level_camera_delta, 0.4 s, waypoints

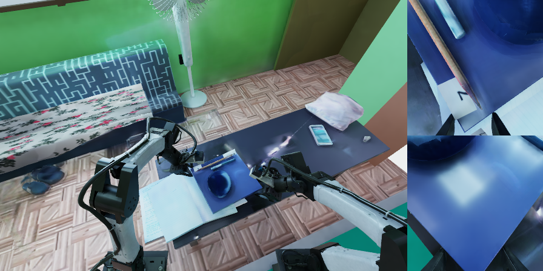R 199 726 301, -59 77 24, 37 -1 93, 56. L -76 725 378, 53 84 -12, -11 -7 -99, 36. Camera 802, -2 79 62, 100 3 0

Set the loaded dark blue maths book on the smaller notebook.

R438469481506498510494 L477473472501504481496
